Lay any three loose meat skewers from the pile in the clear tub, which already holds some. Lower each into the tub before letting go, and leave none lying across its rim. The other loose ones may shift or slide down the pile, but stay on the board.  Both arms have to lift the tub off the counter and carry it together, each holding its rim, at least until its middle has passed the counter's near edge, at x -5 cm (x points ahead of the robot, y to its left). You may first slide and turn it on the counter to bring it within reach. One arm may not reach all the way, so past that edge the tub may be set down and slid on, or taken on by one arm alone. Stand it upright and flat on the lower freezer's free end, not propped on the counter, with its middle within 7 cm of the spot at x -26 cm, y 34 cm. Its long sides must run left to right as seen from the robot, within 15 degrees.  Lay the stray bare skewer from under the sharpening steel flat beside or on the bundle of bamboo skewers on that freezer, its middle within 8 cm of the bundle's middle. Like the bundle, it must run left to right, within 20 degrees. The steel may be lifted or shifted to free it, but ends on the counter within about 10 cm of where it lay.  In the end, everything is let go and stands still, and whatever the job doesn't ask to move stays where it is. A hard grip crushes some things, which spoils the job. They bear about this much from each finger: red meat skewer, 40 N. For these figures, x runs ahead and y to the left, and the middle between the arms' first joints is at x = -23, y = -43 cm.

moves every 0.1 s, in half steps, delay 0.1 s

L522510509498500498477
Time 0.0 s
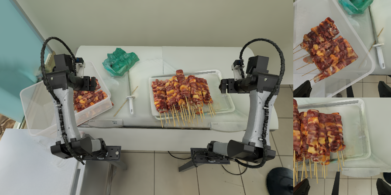C562 R602669350501588547600498501093 L426668354501587549600500499093

L543522520494500498477
L565532527492498498488
L569538529490494498500
L565540529490488498500
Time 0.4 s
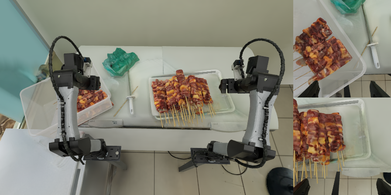C562 R602669350501588547600498501093 L434671357504588547600499494071

L565538525490486498500
L565536523490486498500
L567536519490486500500
L567536513490486500500
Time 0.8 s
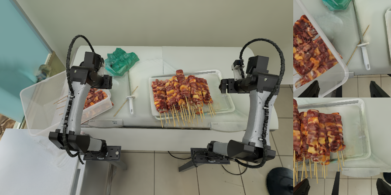C562 R602669350501588547600498501093 L448677360505591541600497494071

L570538509492486502500
L568538505492486502500
L568538501490486502500
L568538499490486504500
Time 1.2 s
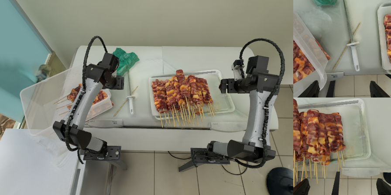C562 R602669350501588547600498501093 L461682361505593537600496496071

L568536497490486504500
L568532493492488504500
L568526491494488504500
L569520489496488504500
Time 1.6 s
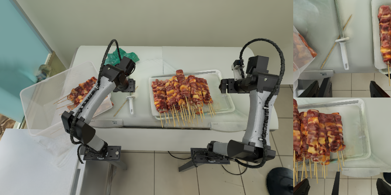C562 R602669350501588547600498501093 L474689359504595530600497497071

L569520485496488504500
L569522481496488504500
L565524479494488506500
L565524475494488506500
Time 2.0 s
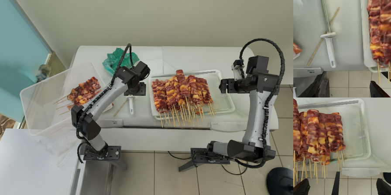C562 R602669350501588547600498501093 L488694356503596527600498498071

L564526469494488508500
L560526465494490508500
L556526461494490510500
L554526458494490510500
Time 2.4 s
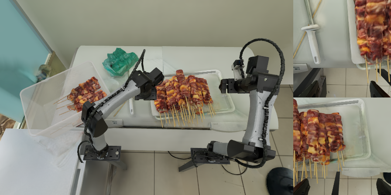C562 R602669350501588547600498501093 L501699351502597524600498499071

L550526456493490512500
L548526452493490512500
L540524454493490514500
L530522459493490514500
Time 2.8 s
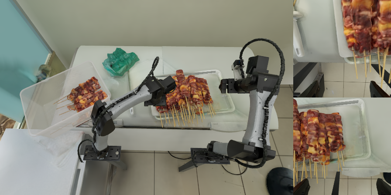C562 R602669350501588547600498501093 L513703343501598521600499500071

L520518467495490514500
L505512476495492512500
L499510478497492512500
L497508480497494512500
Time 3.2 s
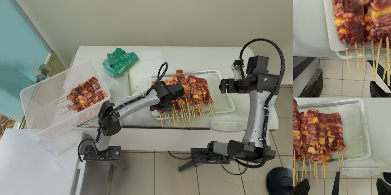C562 R602669350501588547600498501093 L519706338499598519600500502071

L499508480497496512500
L499510482497496512500
L495510484497496512500
L495508484497496512500
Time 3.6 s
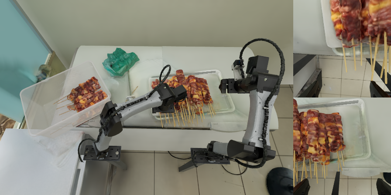C562 R602669350501588547600498501093 L522707336499598518600501503071

L495508484497498512500
L495506486497498512500
L488506489497498512500
L484504493497498512500
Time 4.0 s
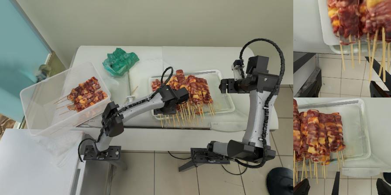C562 R602669350501588547600498501093 L524707334498598518600501504071

L482504495497498512500
L482504495497498512500
L484504495497498512500
L486504497498498510500
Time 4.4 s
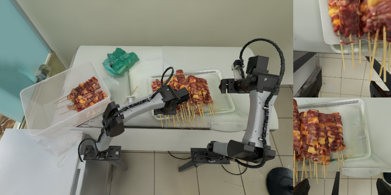C562 R602669350501588547600498501093 L523708334497598517600502504071

L488502497500500508500
L490500500
L496498502
hold
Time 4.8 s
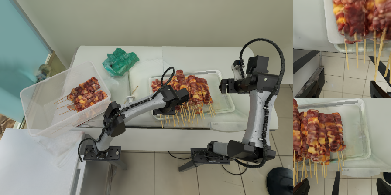C562 R602669350501588547600498501093 L522708333493598516600506505071

hold
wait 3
L508522498
L514544497
L520570495500498500500
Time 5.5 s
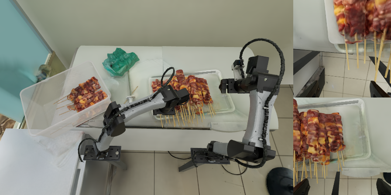C562 R602669350501588547600498501093 L522708333493598517600507504071

L524586495
L522594501
L516596505
L512568509502498494500
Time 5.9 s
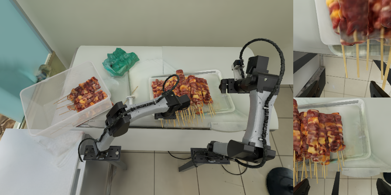C562 R602669350501588547600498501093 L523721332490598516599510504071

L506558510502498492500
L502552510502498492500
L472542505502498494500
L454522504502500494500
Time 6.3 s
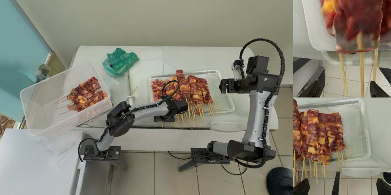C562 R602669350501588547600498501093 L522731331489598515599510504071

L446494507502500490500
L449464516505500486500
L473438523507500486500
L493428524504502490500
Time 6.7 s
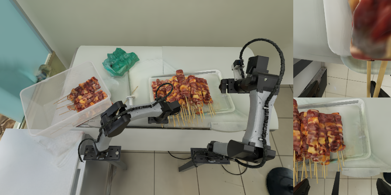C562 R602669350501588547600498501093 L514734331489598515599510505071

L506430534498504492500
L510430543494508492500
L508448550490510494500
L504474544484514499500
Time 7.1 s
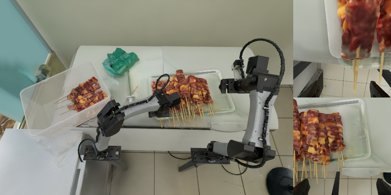C562 R602669350501588547600498501093 L517722338496598518600503505071

L501496530482514503500
L501500520484514501500
L501496514486512499500
L503490512488512497500
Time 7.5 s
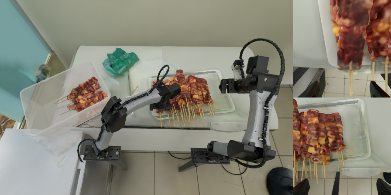C562 R602669350501588547600498501093 L518720345496599513600504500071

L505492514488510495500
L501496512488508497500
L499498512490506498500
L502498510490506498500
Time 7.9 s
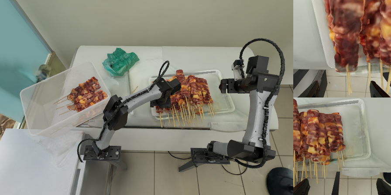C562 R602669350501588547600498501093 L519718348498599511600503496071

L502496510490506498500
L502498506492506498500
L498500502492504498500
L496502498494502498500
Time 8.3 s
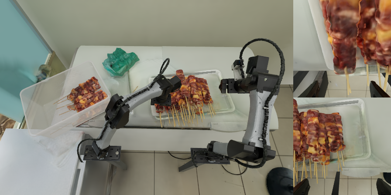C562 R602669350501588547600498501093 L520718350498600509600502494071

L498502498494502498500
hold
hold
hold
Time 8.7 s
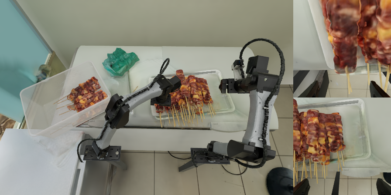C562 R602669350501588547600498501093 L520718349498600508600502493071

hold
hold
hold
hold
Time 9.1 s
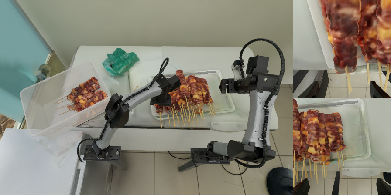C562 R602669350501588547600498501093 L520718349499600506600501493071

hold
L499506516504498500500
L501512530508498500500
L501520554514498499500
L505524568520498497500
L505518562520498497500
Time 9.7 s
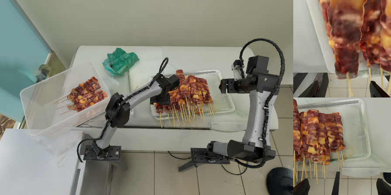C562 R602669350501588547600498501093 L519720353499600507600502494071

L506524546518500499500
L507530532514500499500
L503538524510500500500
L501538522508500500500
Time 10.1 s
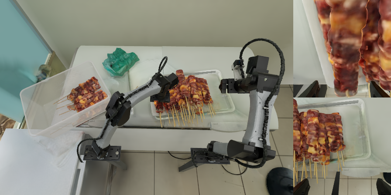C562 R602669350501588547600498501093 L520723359500599513600500495071

L501528520508500500500
L501522516508500500500
L501520512508500500500
L500524510506500502500
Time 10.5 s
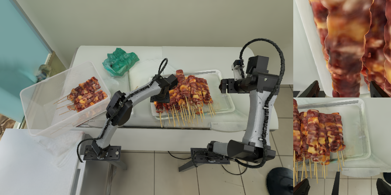C562 R602669350501588547600498501093 L520727360501599514600500495071

L498526508
L500526508
L498522506
L500516508
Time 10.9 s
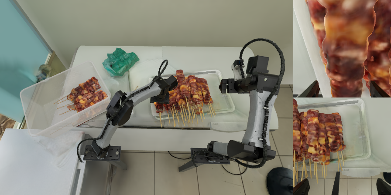C562 R602669350501588547600498501093 L520730360500599514600500495071

L500510508
L498508506
L498506506
L498506506
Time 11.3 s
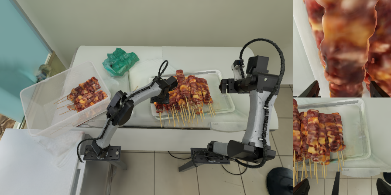C562 R602669350501588547600498501093 L520731360500599515600500495071

L498504504
L498504504
L496504502
L496504502504500502495
L496504502504500502495
L494504502502498502492
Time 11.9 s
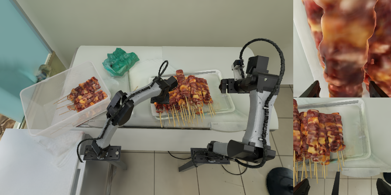C562 R602669350501588547600498501093 L520731361501599515600500494067

L492504504502498502492
L492504504502498504492
L490504502500498504492
L490504500500498504492
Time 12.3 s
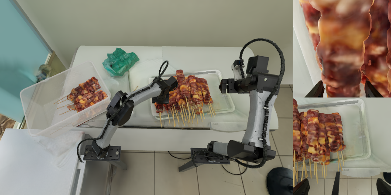C562 R602669350501588547600498501093 L521731361502599517600499494056

L490504498498498504492
L490504498498498504492
L490504496498498504492
L490504496498500504492
